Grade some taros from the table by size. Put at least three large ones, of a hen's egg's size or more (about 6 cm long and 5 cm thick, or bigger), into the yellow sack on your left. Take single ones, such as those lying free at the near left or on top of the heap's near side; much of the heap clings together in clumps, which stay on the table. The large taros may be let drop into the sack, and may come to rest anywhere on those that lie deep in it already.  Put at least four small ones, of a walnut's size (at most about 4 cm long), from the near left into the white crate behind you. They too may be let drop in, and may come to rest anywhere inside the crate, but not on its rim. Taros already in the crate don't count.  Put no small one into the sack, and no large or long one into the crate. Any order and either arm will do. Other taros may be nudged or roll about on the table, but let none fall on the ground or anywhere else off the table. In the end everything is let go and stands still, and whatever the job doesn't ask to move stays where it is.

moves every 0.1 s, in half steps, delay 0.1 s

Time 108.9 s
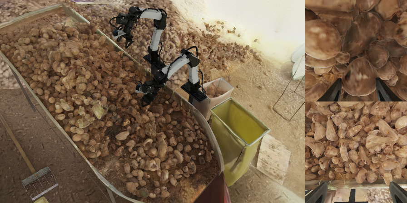C552 R440809621464588469436501577094 L483859520457590492543528586054

L498536490498496496460
L498534490498496496460
L498534490498496496490
L498534490500496494490
L498534490500496494490
L498534490498496496490
L500522494498496496534
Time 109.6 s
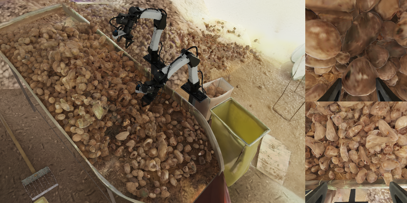C552 R440809621464588469436501577094 L483859520457590492543528586054

L501508498498496496534
L501512498500496494529
L503518500501496496500
L501522498
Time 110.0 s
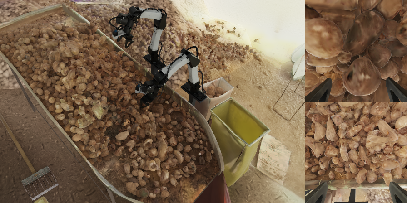C552 R440809621464588469436501577094 L483858520457590491542529586087

L500528497
L500532497
L503538497502498494500
L504538498504498493500
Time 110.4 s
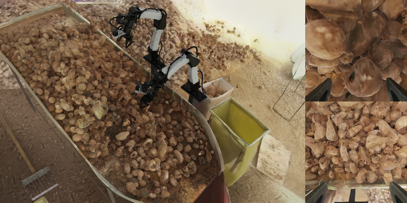C552 R440809621464588469436501577094 L482859519456589490542530586087

L506534500504498493500
L506530500502498494500
L506526500502498494500
L506526500502498494500
